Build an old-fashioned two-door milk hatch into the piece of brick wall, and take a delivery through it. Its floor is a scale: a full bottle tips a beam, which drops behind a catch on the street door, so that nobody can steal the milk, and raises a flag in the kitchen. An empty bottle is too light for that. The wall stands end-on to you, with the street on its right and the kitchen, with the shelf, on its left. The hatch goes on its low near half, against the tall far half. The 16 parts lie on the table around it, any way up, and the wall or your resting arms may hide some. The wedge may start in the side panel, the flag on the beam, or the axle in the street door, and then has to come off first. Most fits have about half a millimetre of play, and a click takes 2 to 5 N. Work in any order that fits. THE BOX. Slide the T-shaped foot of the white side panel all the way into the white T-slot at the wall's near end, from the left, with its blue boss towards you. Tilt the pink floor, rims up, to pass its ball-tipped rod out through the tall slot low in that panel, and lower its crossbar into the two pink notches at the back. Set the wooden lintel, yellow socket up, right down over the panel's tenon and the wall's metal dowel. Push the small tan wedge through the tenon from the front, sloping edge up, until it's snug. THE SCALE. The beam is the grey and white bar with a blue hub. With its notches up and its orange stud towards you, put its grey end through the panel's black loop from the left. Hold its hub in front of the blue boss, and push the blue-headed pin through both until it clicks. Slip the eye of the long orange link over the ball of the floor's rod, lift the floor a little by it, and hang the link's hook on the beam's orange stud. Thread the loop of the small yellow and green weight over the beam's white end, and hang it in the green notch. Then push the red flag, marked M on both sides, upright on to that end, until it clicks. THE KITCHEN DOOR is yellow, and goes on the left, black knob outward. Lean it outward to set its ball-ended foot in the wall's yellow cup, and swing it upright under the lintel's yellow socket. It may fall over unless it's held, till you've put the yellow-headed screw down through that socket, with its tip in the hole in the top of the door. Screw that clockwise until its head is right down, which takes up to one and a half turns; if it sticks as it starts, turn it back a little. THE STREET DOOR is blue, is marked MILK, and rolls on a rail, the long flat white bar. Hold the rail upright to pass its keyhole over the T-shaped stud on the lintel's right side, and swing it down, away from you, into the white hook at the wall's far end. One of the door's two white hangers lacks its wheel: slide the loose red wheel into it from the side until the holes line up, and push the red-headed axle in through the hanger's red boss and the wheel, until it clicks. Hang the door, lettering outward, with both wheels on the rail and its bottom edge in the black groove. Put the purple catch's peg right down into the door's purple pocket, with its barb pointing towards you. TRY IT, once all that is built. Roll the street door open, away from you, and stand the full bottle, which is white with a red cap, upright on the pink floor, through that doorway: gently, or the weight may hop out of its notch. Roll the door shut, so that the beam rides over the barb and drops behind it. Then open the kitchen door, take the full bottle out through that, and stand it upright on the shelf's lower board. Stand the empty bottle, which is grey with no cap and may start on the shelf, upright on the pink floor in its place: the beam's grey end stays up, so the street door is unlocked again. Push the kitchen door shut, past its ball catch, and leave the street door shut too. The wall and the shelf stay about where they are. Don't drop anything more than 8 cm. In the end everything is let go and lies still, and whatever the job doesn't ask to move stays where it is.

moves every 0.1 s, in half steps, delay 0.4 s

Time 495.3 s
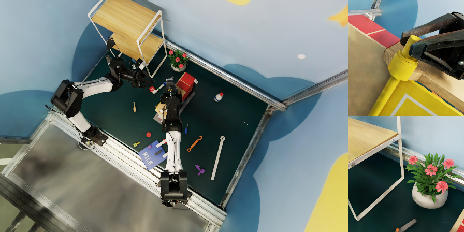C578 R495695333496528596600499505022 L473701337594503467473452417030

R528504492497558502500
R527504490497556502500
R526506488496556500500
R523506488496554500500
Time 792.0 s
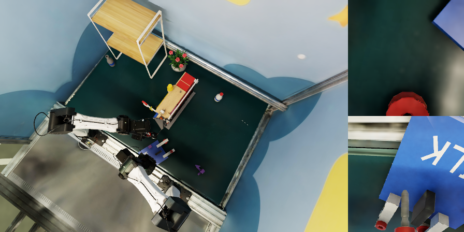C578 R474730235533594510422521559014 L459750274532594490471499404025

L553442442493552511490
L524482452496544519490
L522494453495544522490
L532486449495544518490
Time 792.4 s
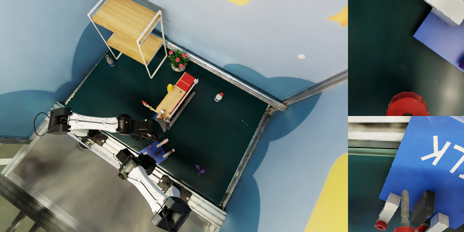C578 R474730235533594510422521559014 L463739271528595487460499408025

L536480456493538511490
L543486459494538506490
L543494463496538500490
L556496465497538495490
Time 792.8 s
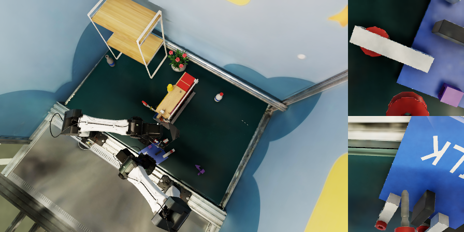C578 R474730235533594510422521559014 L472735264519596481441495419025

L537496472496530498490
L527506483497524495490
L520512494497518492490
L525516498497516488490
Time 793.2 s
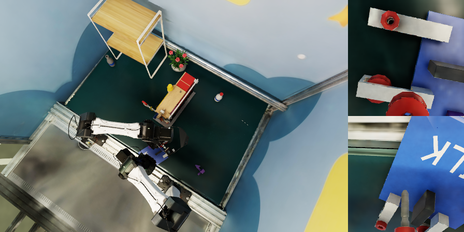C578 R474730235533594510422521559014 L483735258514596477428494431025

L529518501497512488490
L525522503496510490490
L517518501496508493490
L508516502495506496490
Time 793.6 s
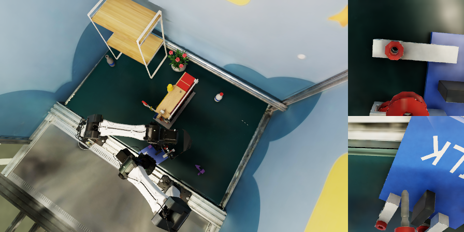C578 R474730235533594510422521559014 L488736256515596476421497439025

L503516505496504498490
L502518506
L503518508497504499490
L503518508
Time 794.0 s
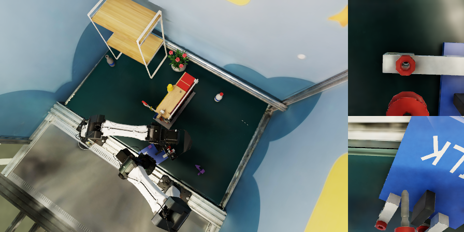C578 R474730235533594510422521559014 L491739255519595475418501443025

L503514508
L500512507
L500508507
L499506506
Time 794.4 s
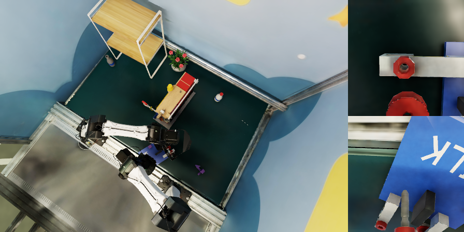C578 R474730235533594510422521559014 L491741255519595475417502445025

L499506506
L499506506
L498506504
L498504501
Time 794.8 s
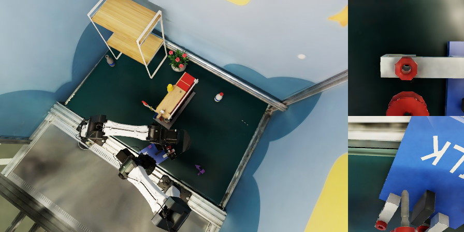C578 R474730235533594510422521559014 L492742256520595475416503445024

hold
hold
hold
hold
hold
